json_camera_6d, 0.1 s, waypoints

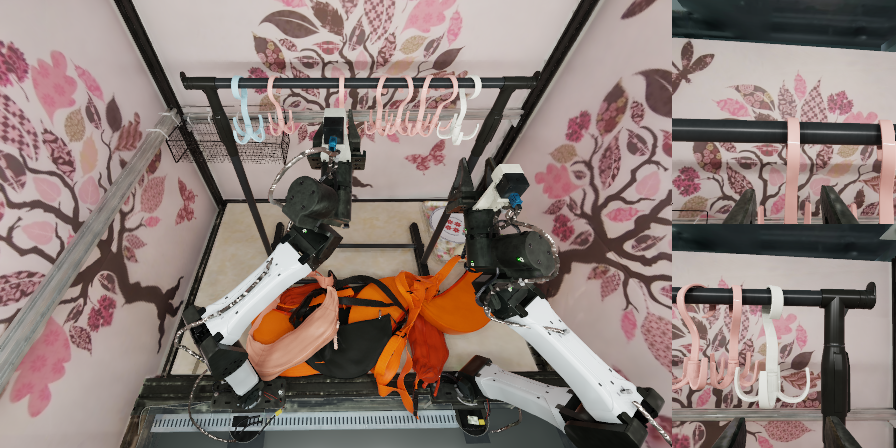R 267 -112 515, 1 -98 18, 100 0 -3, 43. L 5 -195 503, 3 -99 14, 100 3 -6, 40. Camera 906, 0 -63 -78
{"right": {"position": [0.267, -0.112, 0.515], "rotation": [-0.027, -0.181, -0.983, 1.000, 0.004, -0.028], "gripper": 0.043}, "left": {"position": [0.005, -0.195, 0.503], "rotation": [-0.059, -0.143, -0.988, 0.998, 0.025, -0.064], "gripper": 0.040}}

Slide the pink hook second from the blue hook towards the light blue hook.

{"right": {"position": [0.267, -0.111, 0.514], "rotation": [-0.023, -0.181, -0.983, 1.000, 0.001, -0.024], "gripper": 0.043}, "left": {"position": [0.013, -0.204, 0.507], "rotation": [-0.032, -0.146, -0.989, 0.999, 0.019, -0.035], "gripper": 0.040}}
